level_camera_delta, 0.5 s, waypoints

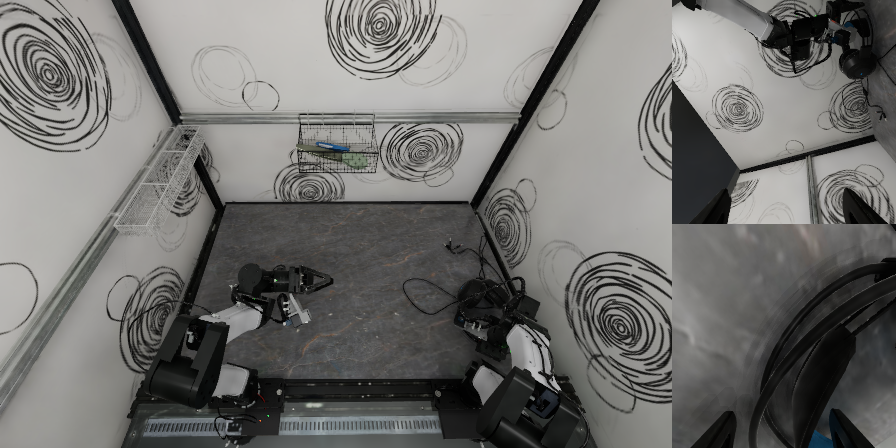R 448 869 275, 6 97 25, 45 -25 86, 63. L -25 638 348, 100 -7 -3, 8 91 41, 73. Camera 899, 0 76 65, 100 0 0

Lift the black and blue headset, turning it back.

R499502499499500500501 L500500500500500500501
